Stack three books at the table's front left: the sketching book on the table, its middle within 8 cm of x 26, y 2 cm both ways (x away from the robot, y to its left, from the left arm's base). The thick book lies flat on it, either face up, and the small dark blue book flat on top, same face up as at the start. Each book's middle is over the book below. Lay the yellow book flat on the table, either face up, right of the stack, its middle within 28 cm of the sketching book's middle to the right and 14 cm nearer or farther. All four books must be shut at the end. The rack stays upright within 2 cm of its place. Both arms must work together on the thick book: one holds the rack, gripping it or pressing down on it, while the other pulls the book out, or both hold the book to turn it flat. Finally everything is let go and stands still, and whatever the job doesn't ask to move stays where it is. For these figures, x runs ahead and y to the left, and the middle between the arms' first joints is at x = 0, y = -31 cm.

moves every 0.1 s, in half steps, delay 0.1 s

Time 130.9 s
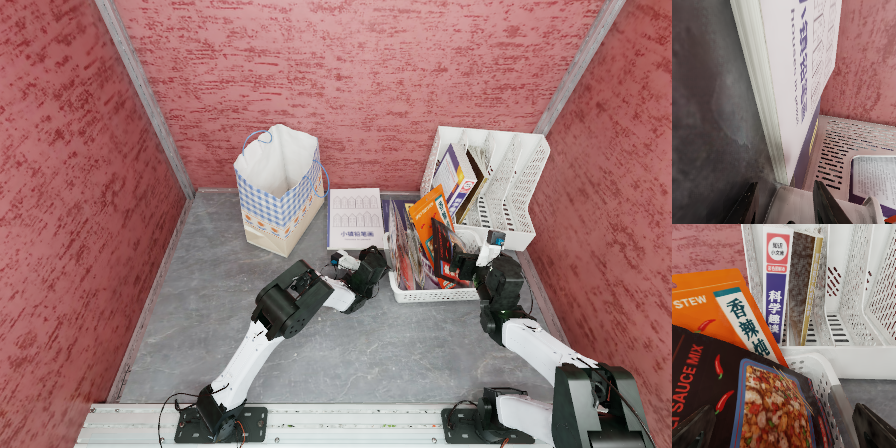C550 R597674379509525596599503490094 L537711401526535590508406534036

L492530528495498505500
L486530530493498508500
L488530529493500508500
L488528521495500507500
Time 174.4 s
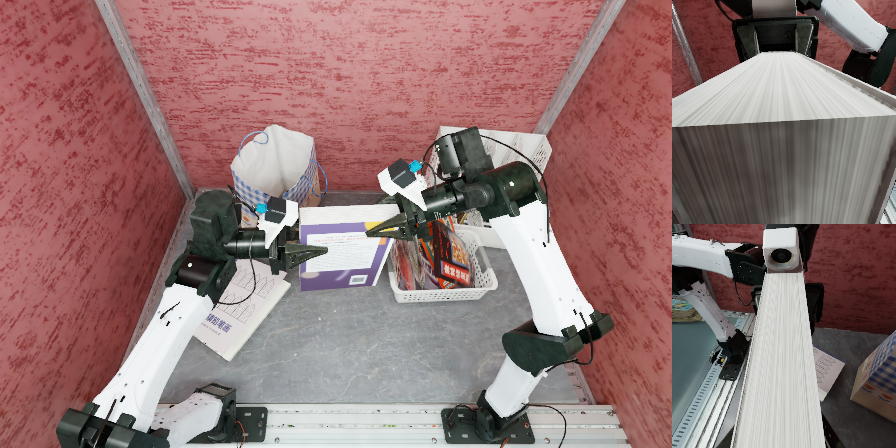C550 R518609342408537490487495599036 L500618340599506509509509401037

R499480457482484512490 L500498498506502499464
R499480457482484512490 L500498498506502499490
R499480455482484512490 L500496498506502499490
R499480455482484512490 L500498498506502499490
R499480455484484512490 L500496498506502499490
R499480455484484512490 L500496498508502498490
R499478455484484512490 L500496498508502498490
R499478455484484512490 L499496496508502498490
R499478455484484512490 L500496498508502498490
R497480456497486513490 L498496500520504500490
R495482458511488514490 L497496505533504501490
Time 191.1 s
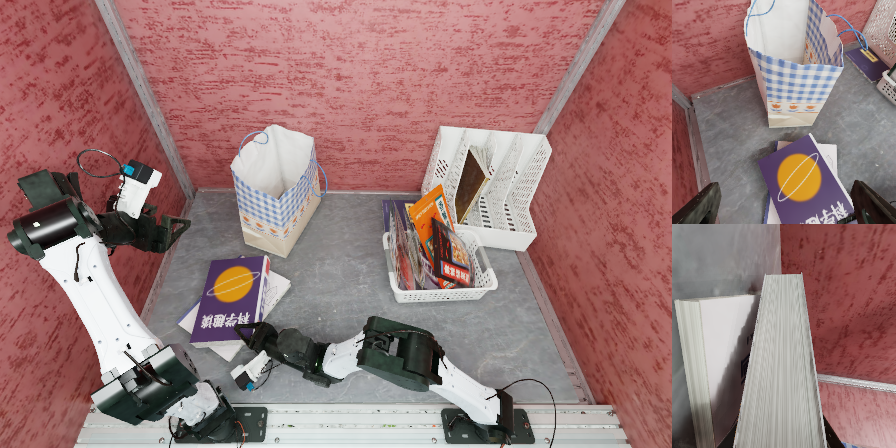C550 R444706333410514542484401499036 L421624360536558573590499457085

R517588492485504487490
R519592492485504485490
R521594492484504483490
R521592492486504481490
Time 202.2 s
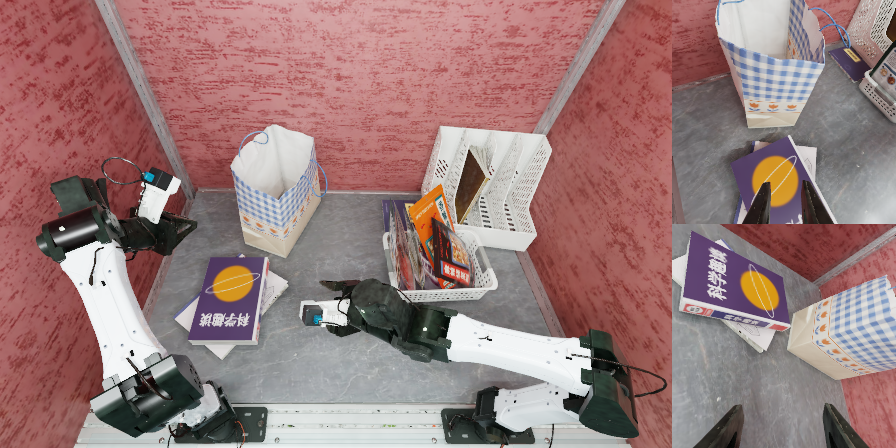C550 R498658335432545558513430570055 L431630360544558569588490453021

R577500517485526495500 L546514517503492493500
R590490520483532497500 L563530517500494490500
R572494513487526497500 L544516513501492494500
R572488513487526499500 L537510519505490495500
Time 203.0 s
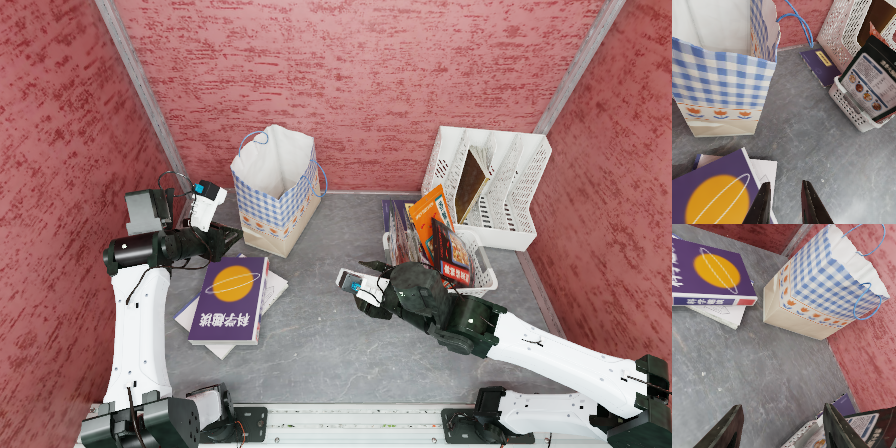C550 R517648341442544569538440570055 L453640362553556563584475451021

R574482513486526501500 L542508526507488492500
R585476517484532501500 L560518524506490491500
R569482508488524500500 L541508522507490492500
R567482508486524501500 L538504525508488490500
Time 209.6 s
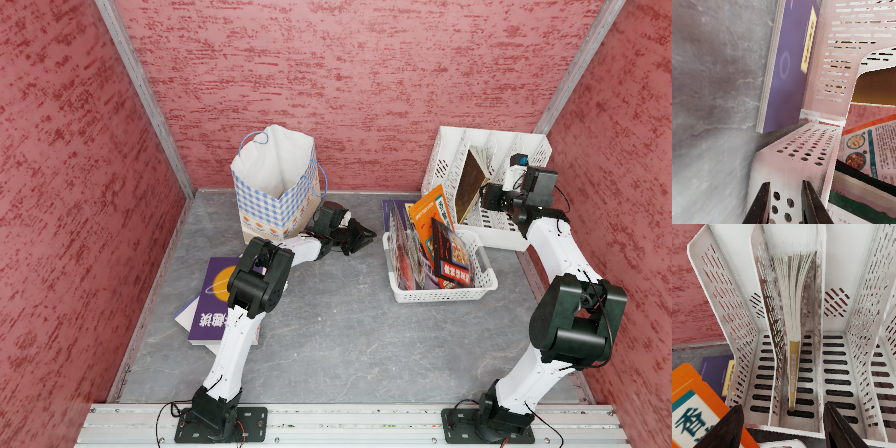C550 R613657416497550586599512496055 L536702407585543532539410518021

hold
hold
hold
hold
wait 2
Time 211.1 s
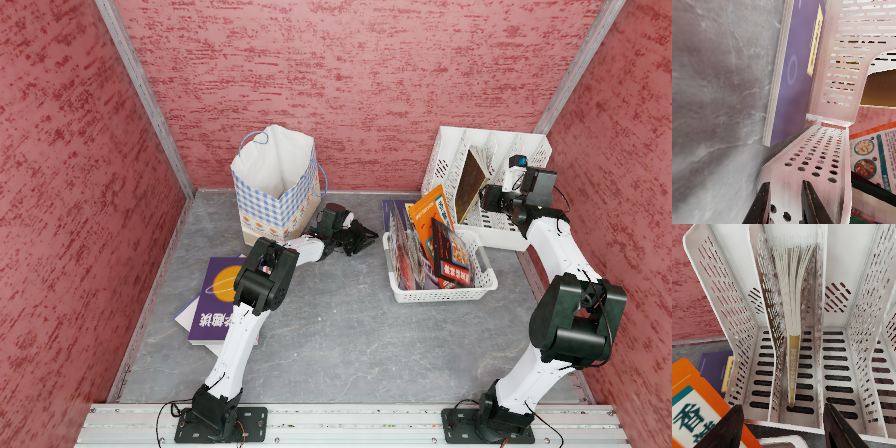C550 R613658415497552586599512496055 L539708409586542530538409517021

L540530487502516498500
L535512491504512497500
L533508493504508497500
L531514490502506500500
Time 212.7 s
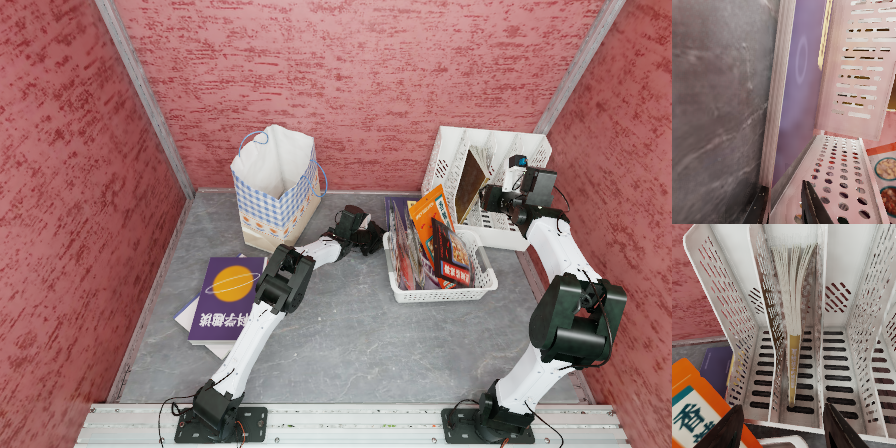C550 R613658415497552586599512496055 L553713414588539528537408512021

L524520468494508501500
L524520468494508501500
L524520468494508501500
L524520468494508501500
L524520468494508501500
L524520468494508501500
L522518471496508501500
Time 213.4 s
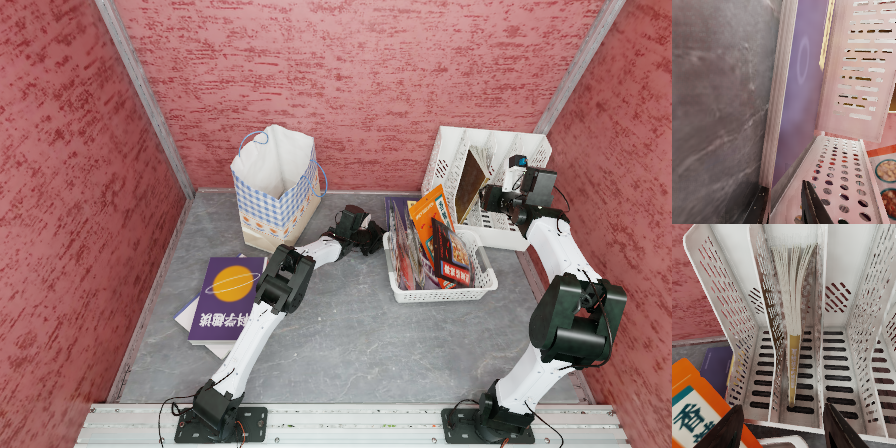C550 R613658415497552586599512496055 L553713414587540528538408513021

L518518480496506501500
L514516489496504501500
L509514496
L505514503496500503500
L498514509495498503500
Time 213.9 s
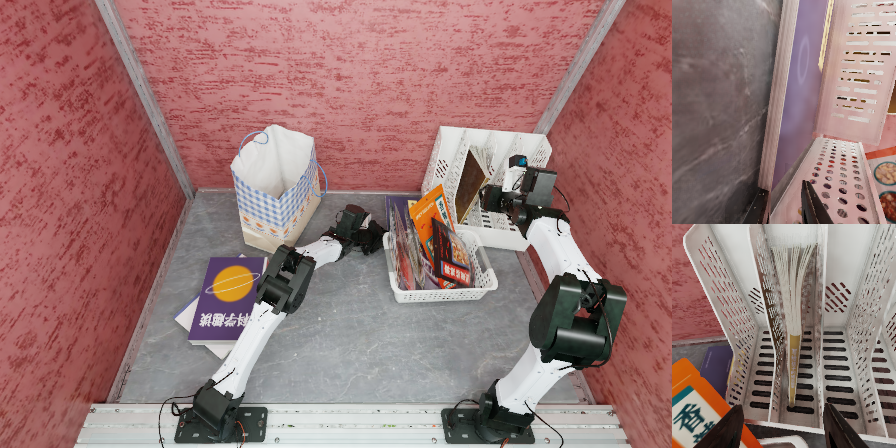C550 R613658415497552586599512496055 L554713415588539528537408513021

L491514514495496503500
L485514517496490503500
L478514521496486503500
L475514526496482503500
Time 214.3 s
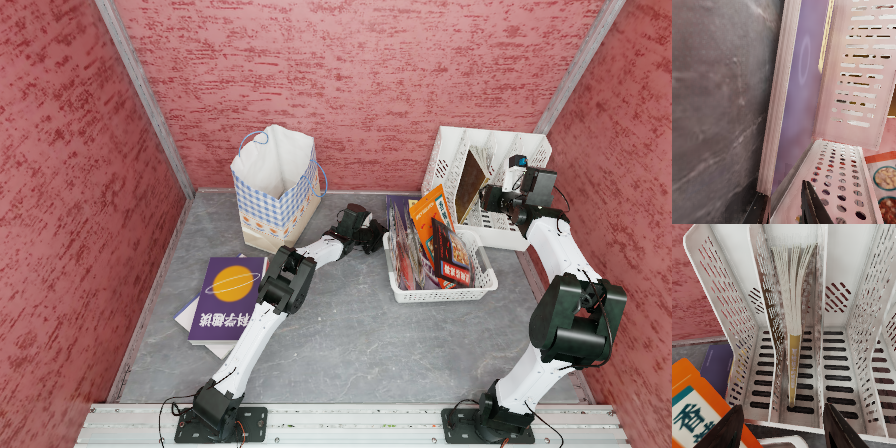C550 R613658415497552586599512496055 L555713416587539529537408514021

L470514531496480503500
L466514534496478503500
L463514536496478503500
L459514539498476502500
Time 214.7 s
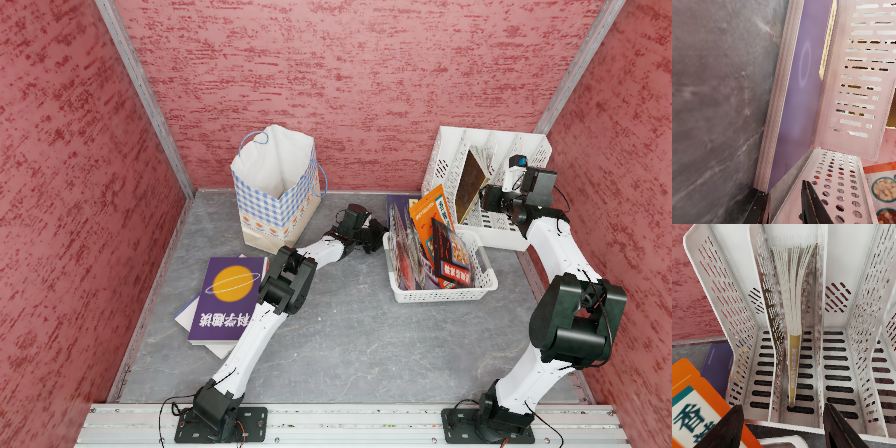C550 R613658415497552586599512496055 L554713418586540533536408517021

L457514540498476502500
L454512544498474502500
L451514547498474502500
L447514552499474504500
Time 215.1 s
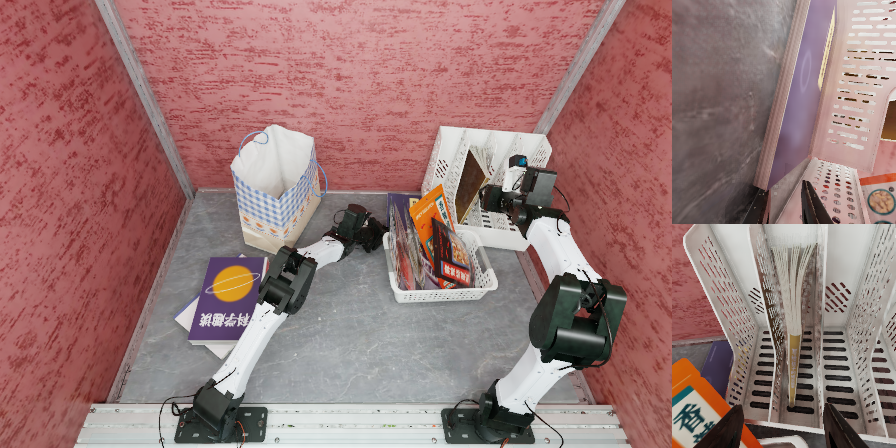C550 R613658415497552586599512496055 L553713420583540539535408519021

L446514554499474504500
L444512557498474502500
L443512559498474502500
L441512559498476502500
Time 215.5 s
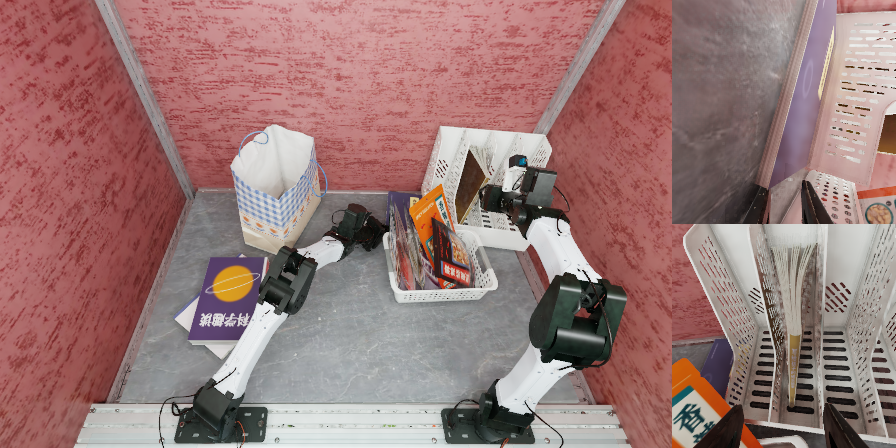C550 R613658415497552586599512496055 L552713423581540544533408522021

L442514553499478504500
L441514551499480504500
L443514549497480505500
L443514549497480505500
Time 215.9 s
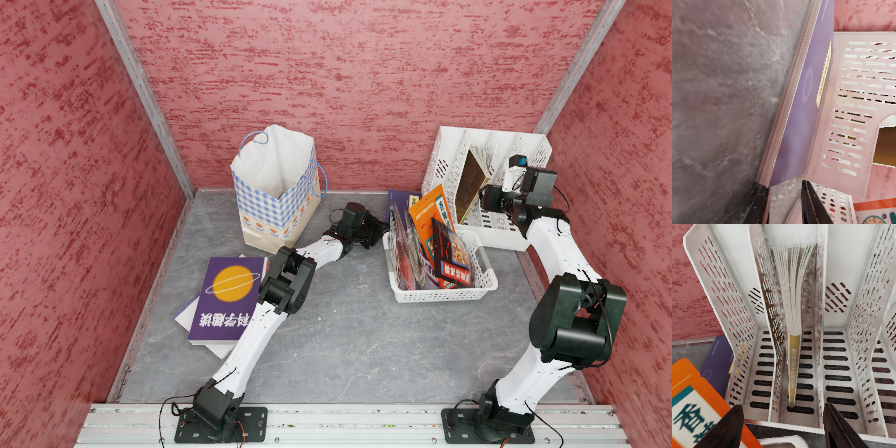C550 R613658415497552586599512496055 L551713426579539547532408522021

L441514549497480505500
L444514544497482505500
L447514540497484505500
L450514535497486505500
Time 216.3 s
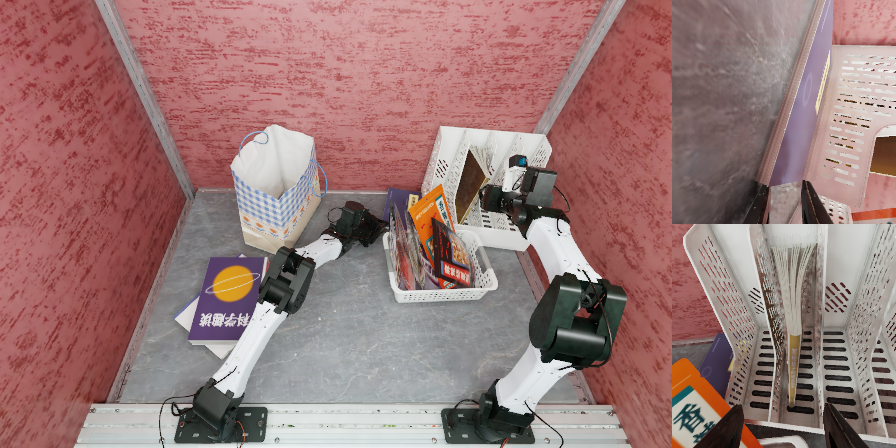C550 R613658415497552586599512496055 L549713428577539550532408523021

L454514532497486505500
L454514532497486505500
L454514532496486503500
L453514530496488503500
L453514530497488505500
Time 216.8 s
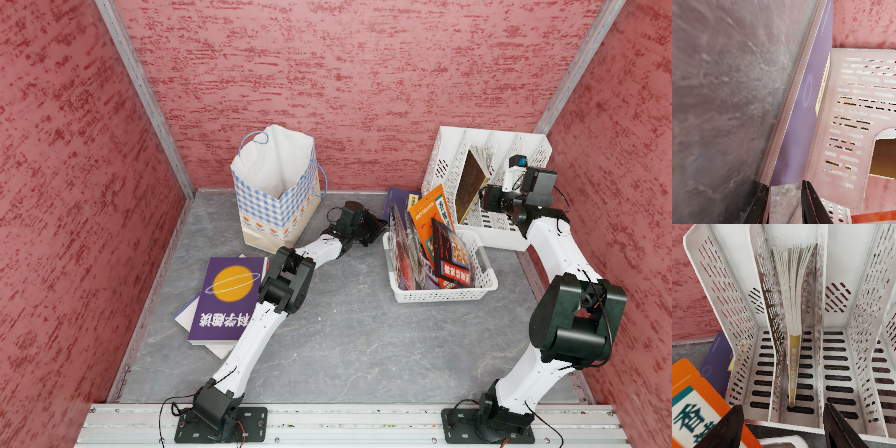C550 R613658415497552586599512496055 L549713429577539551531408523021

L453514530497488505500
L453514530497488505500
L456514534497488505500
L455514540497486505500
L456514544497484505500
L453514547497482505500
L451516547495480505500
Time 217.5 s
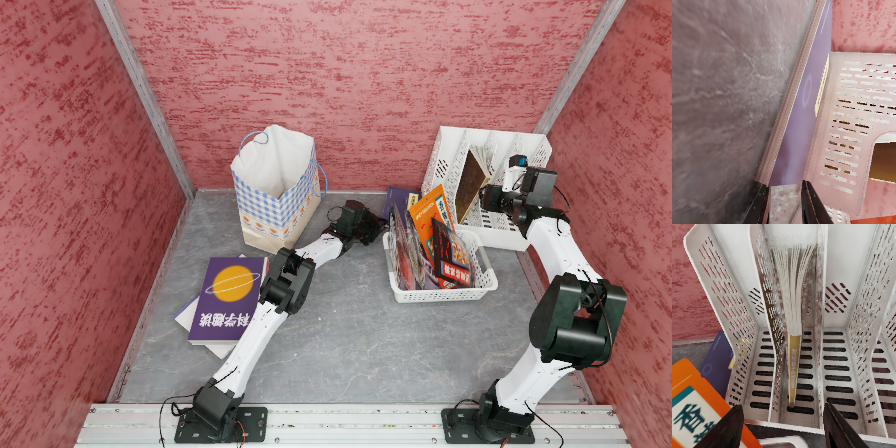C550 R613658415497552586599512496055 L549713430576539552531408523021

L447516548495480503500
L439514552497478505500
L432514555501478504500
L426512558503476504500
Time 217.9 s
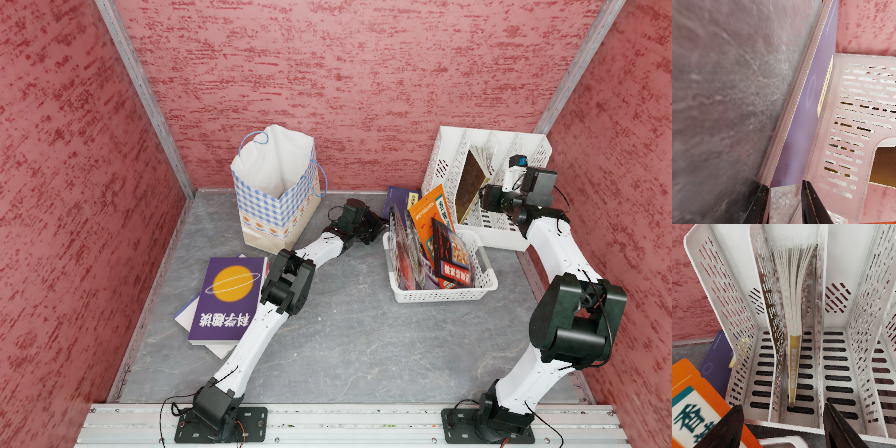C550 R613658415497552586599512496055 L550713431576540550531409526021

L421512561503476505500
L416512567503474505500
L413512571503474505500
L407512575503472505500
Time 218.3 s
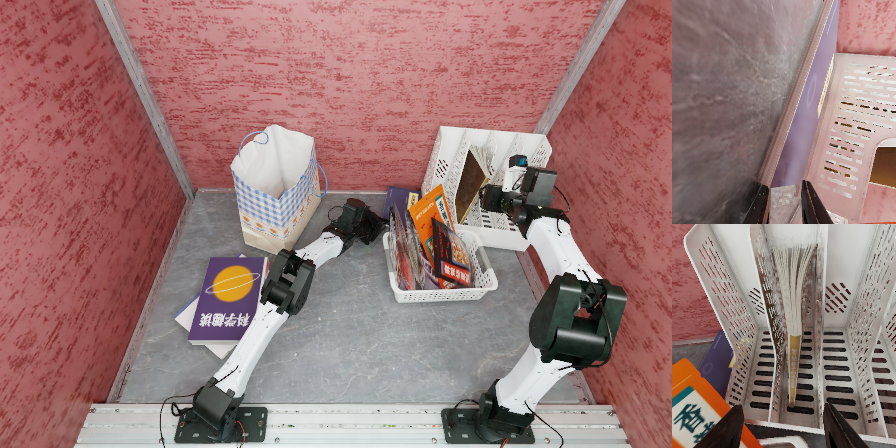C550 R613658415497552586599512496055 L550713431577541550531409527021

L402512578505470505500
L396512581505468505500
L391512586505466505500
L388512589505464505500
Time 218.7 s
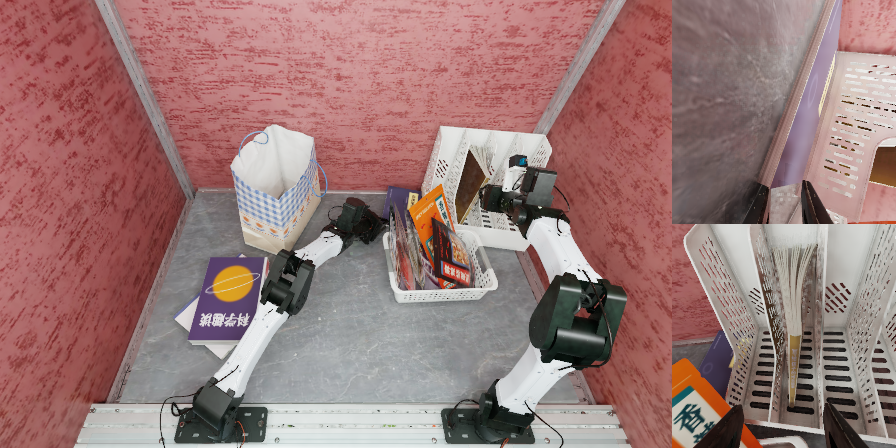C550 R613658415497552586599512496055 L550713431577541549531409528021

L388512589508464507500
L388512589508464507500
L388512591508464509500
L390512590508464509500
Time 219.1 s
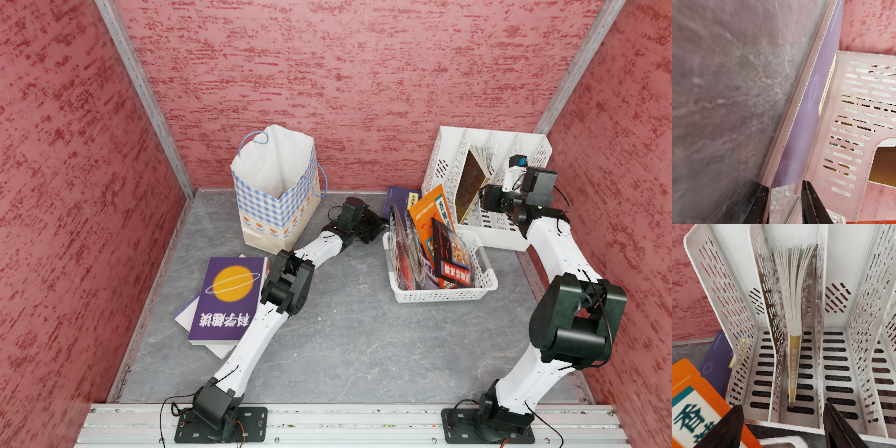C550 R613658415497552586599512496055 L550713431578541548530409529021

L390512590510464508500
L388512591510462508500
L388512591512462508500
L390512590512462508500
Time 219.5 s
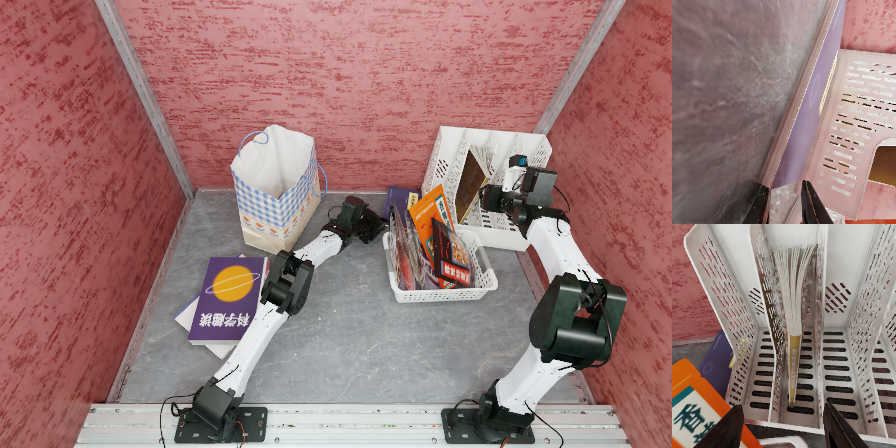C550 R613658415497552586599512496055 L550713431578541546530409529021

L385512594512460508500
L385512596512460508500
L385512596512460508500
L385512596512460508500
L385512596512460508500
L385512594512460508500
L385512594512460508500
L385512594512460508500
L385512594512460508500
L385512594512460508500
L385512594512460508500
L385512594512460508500
L385512594512460508500
L385512594512460508500
L500500500500500500500
hold
L491500506
L484502513
L481502516
L477502517
L475502519500494500500
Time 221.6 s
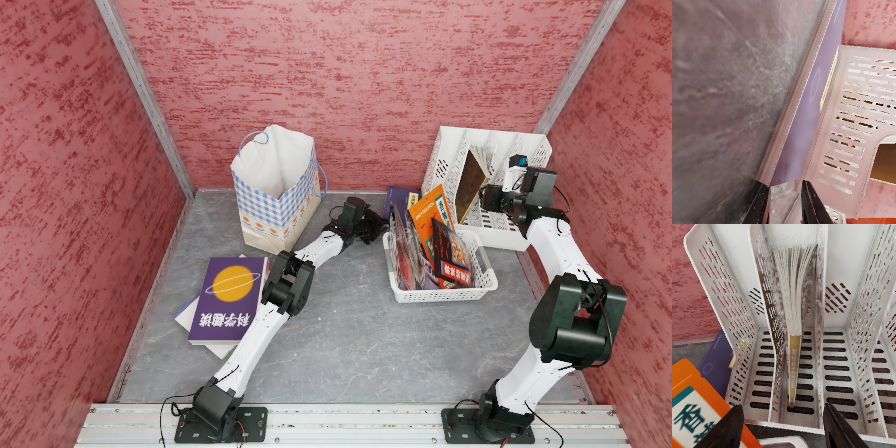C550 R613658415497552586599512496055 L551713430579541546531409529021

L477502519500494500500
L465500530505484503500
L453498540509474504500
L445496548513466505500
L434496555516460507500
L423494563516454509500
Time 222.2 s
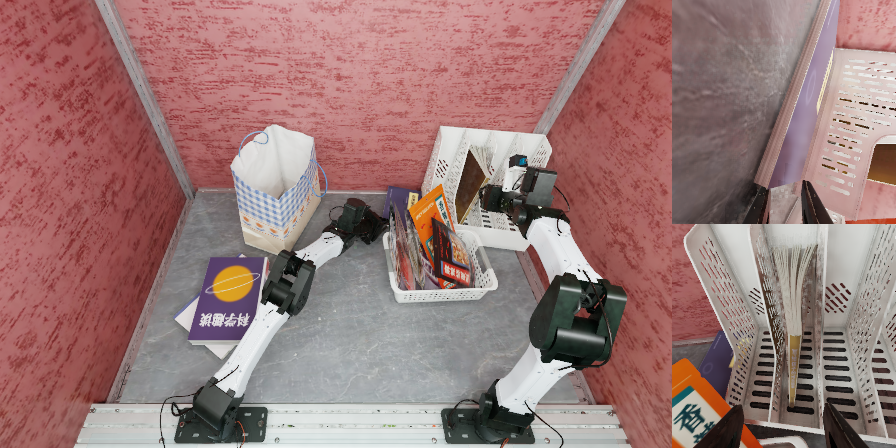C550 R613658415497552586599512496055 L551713430578539549530408527021

L417494571519450510500
L414494567514452509500
L408494566512456508500
L402494568509456506500
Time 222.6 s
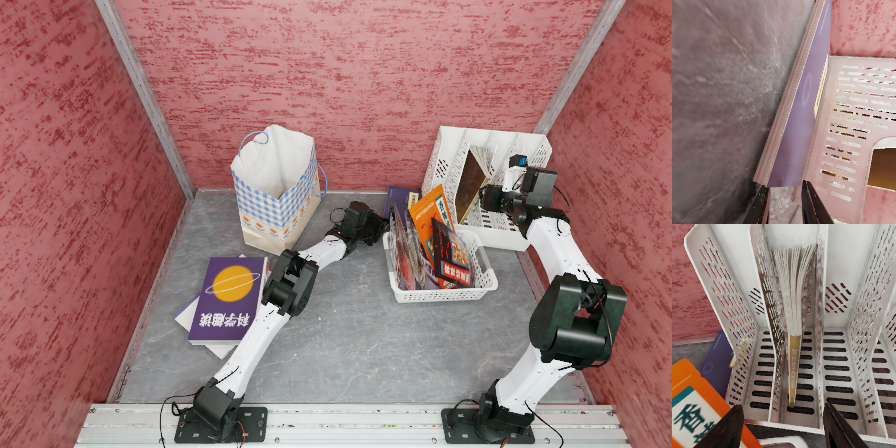C550 R613658415497552586599512496055 L552712430574538555529408524021

L397494566509458506500
L394494567508458507500
L390496568506458507500
L387496566504458507500
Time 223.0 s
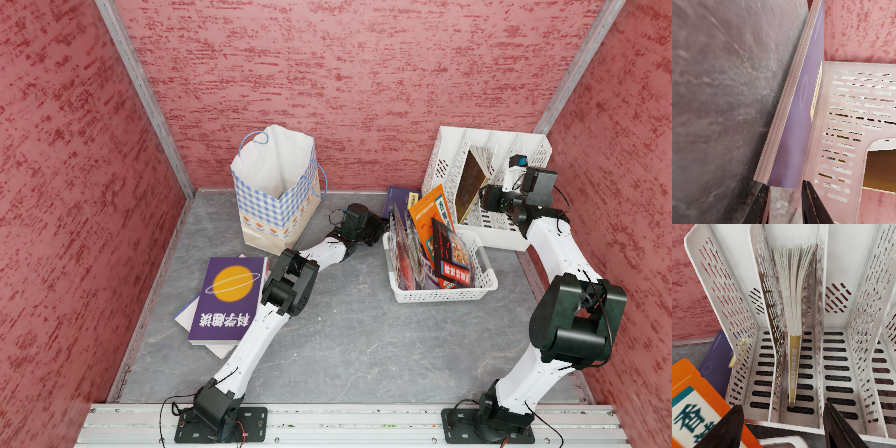C550 R613658415497552586599512496055 L551712431573536558527407523021

L385498567504458507500
L383498567504460507500
L383498567504460507500
L381498568502460510500
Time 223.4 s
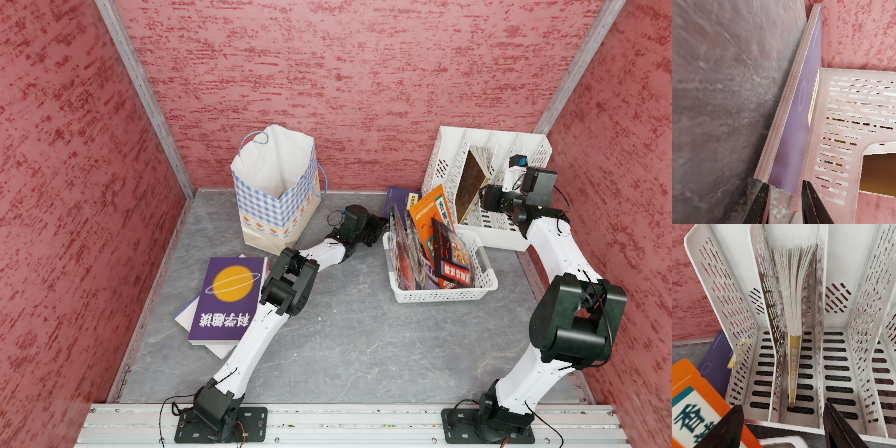C550 R613658415497552586599512496055 L550712431571534561525406523021

L377498569502460510500
L375498569502462510500
L374498569502464510500
L375496569502466510500
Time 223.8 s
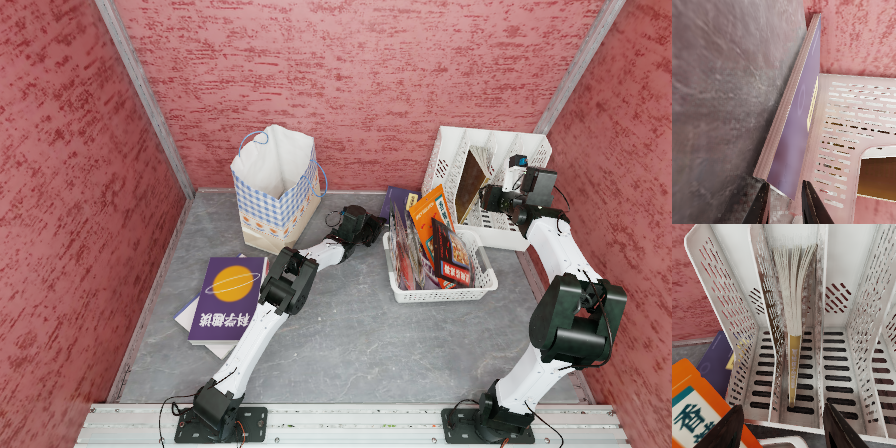C550 R613658415497552586599512496055 L548712431570534563525406524021

L376498571502468510500
L374496571504470507500
L372496572504470507500
L374496571504470509500
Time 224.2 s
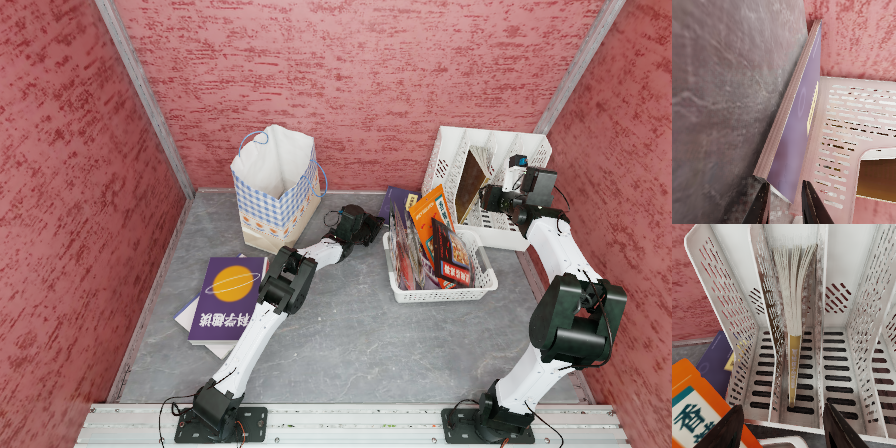C550 R613658415497552586599512496055 L546712432570535563524406525021

L376496571504468509500
L374496573504468509500
L376496573504468509500
L374496573506468509500
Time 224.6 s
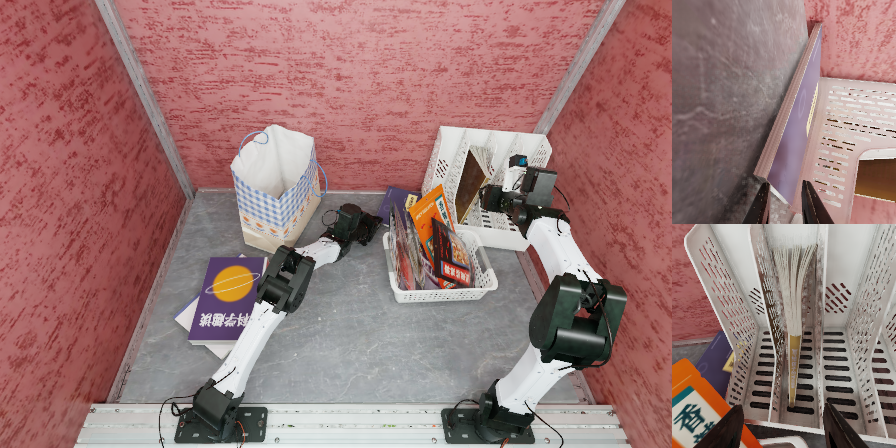C550 R613658415497552586599512496055 L545712432571535562524406525021

L376496573506468511500
L374494573506468511500
L376496573506466511500
L373496576506466511500
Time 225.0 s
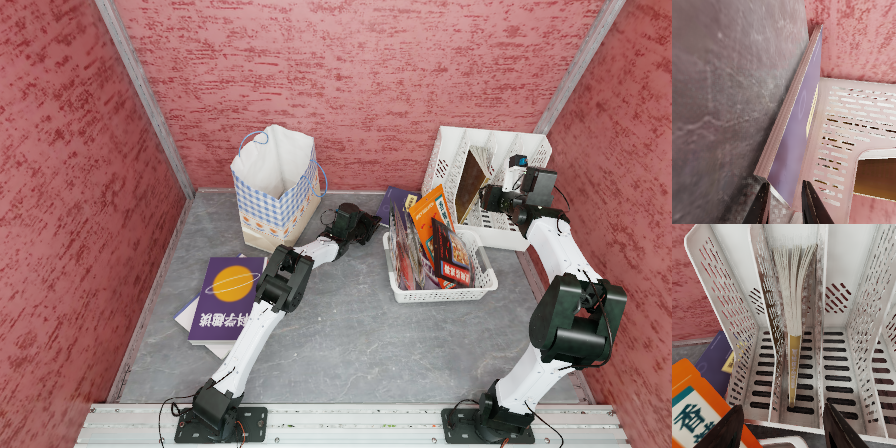C550 R613658415497552586599512496055 L544712433571535561524406525021

L375494575506466511500
L377494575506466511500
L375494575506466511500
L377494575508466511500
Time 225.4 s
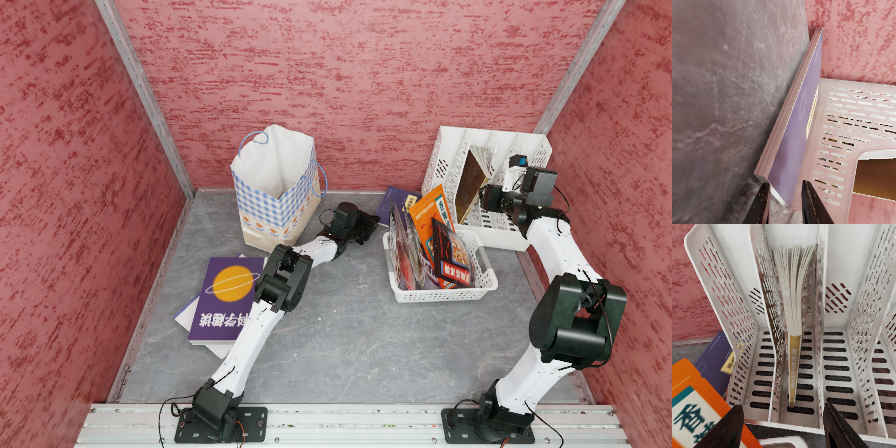C550 R613658415497552586599512496055 L543712433572535560524406525021

L383498567504468511500
L390502560502470512500
L395506555500472512500
L395504555500472512500
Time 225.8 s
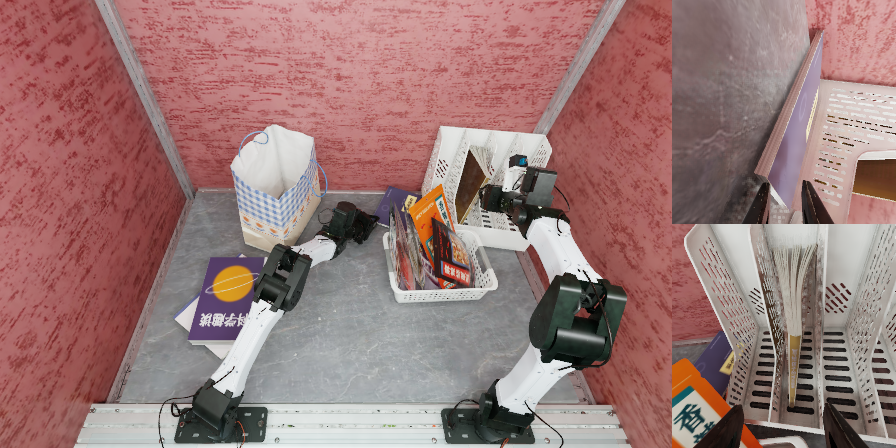C550 R613658415497552586599512496055 L542712433572535560524406526021

L400508550499474513500
L403510545497476513500
L408512538495478513500
L413516533493478514500
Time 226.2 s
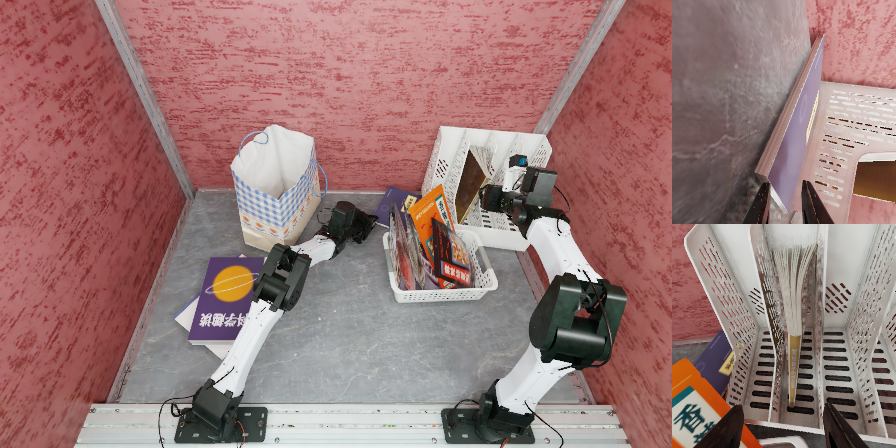C550 R613658415497552586599512496055 L541712434571536560525407526021

L417514532495480513500
L422514529494482511500
L428514527494482511500
L428514525494482511500
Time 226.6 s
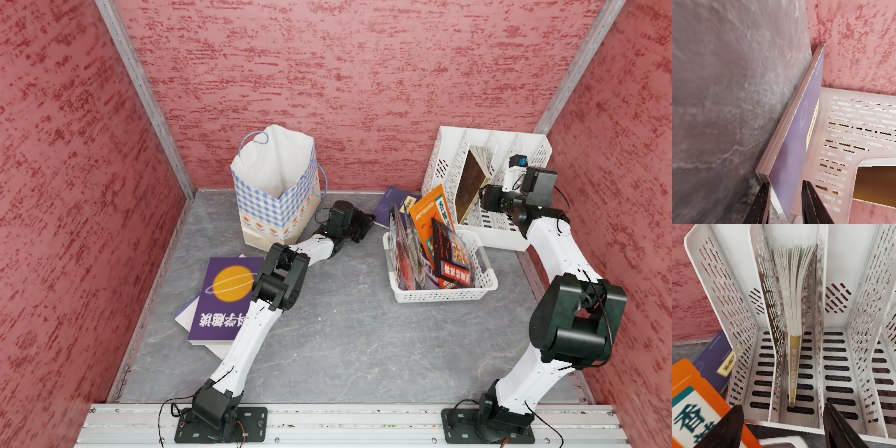C550 R613658415497552586599512496055 L539712435570536562525407527021

L428514525494484511500
L428514525494484511500
L430514525494484511500
L428514525494484511500
L428514525494484511500
L424506538500480510500
L421498551506478509500
L418494558508478509500
L419492562510476508500
L415490563510478508500
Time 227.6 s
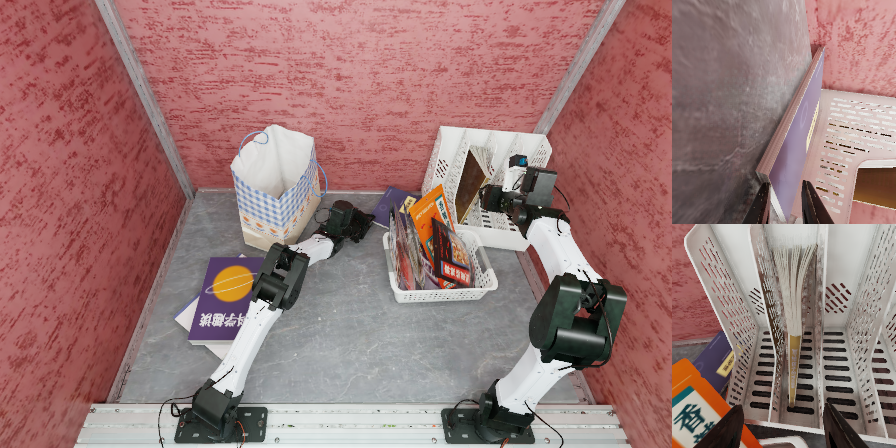C550 R613658415497552586599512496055 L538712435569537562525407527021

L420490558509480506500
L429490550509486506500
L437490542507490505500
L445490538507492505500
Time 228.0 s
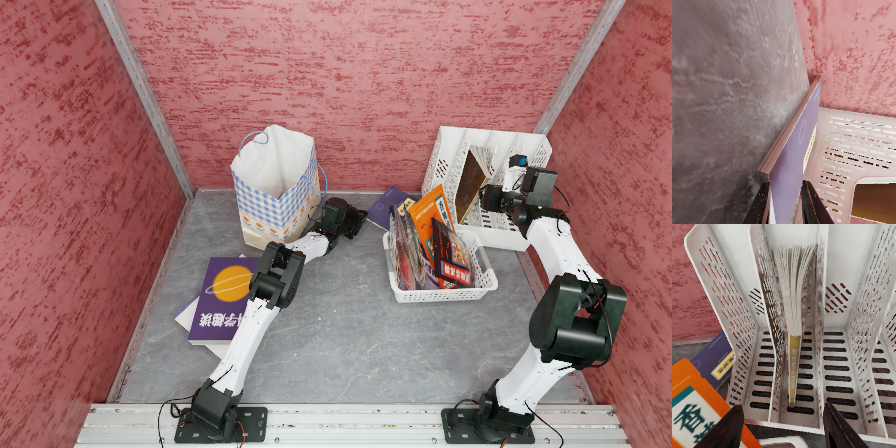C550 R613658415497552586599512496055 L532712440565536567525407526021

L448494533505494505500
L449496531503494505500
L449500529503496504500
L449502529
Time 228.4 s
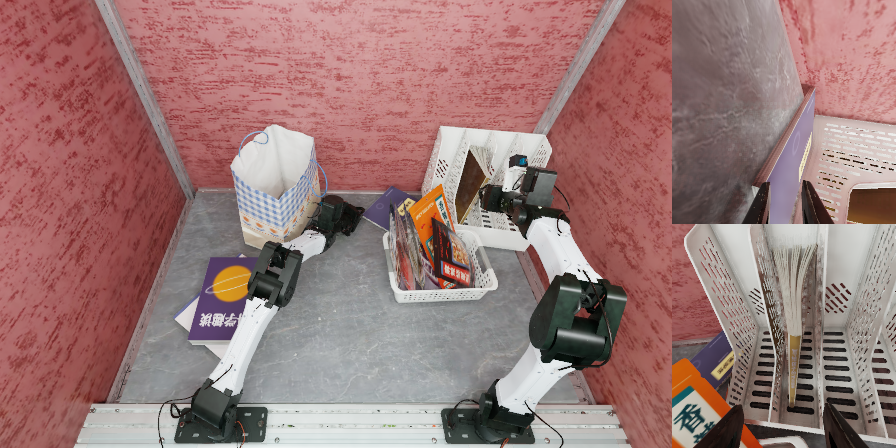C550 R613658415497552586599512496055 L530711443564535568525406525021

L449502529
L451502529
L452500526
L468504511497500505500
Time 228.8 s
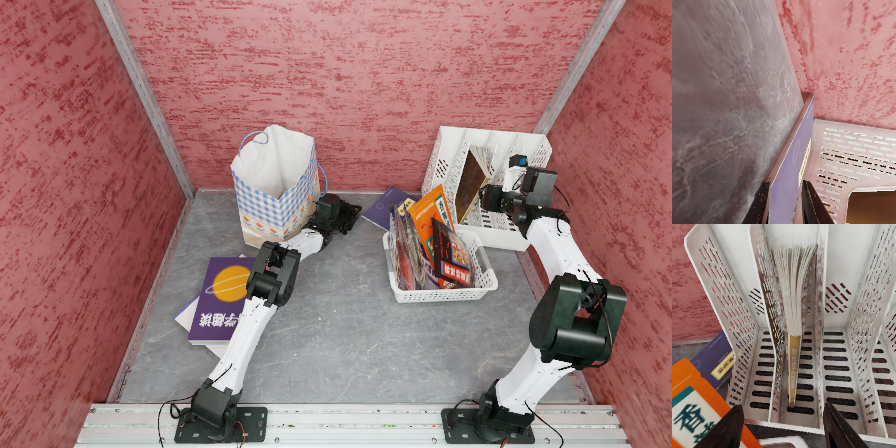C550 R613658415497552586599512496055 L527711444564535568525406524021

L479510498493502506500
L486512491493504506500
L484508493495502505500
L484508493495502505500
